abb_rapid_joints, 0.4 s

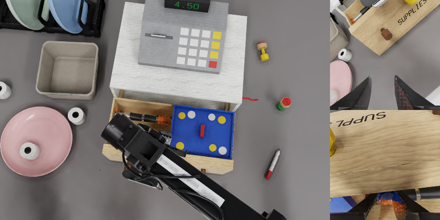R joints 54 120 110 -69 21 -113, 320 25 118, 39 -10 -92, 26 97 0, 14. L joints -111 67 51 -87 -53 -70, 92 141 173, 79 -16 -59, -49 -74 -46, 26. Camera 160 5 907, 28 0 -96, 6 -100 2
T_ROB_R: MoveAbsJ [54.0,120.0,110.1,-68.8,21.2,-112.5], vmax, fine, tool0;
T_ROB_R: g_MoveTo 13.9;
T_ROB_L: MoveAbsJ [-111.2,66.9,50.9,-86.9,-52.7,-70.3], vmax, fine, tool0;
T_ROB_L: g_MoveTo 25.8;

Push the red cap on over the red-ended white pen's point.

T_ROB_R: MoveAbsJ [54.1,119.9,109.1,-68.0,20.7,-112.9], vmax, fine, tool0;
T_ROB_R: g_MoveTo 26.1;
T_ROB_L: g_MoveTo 26.2;
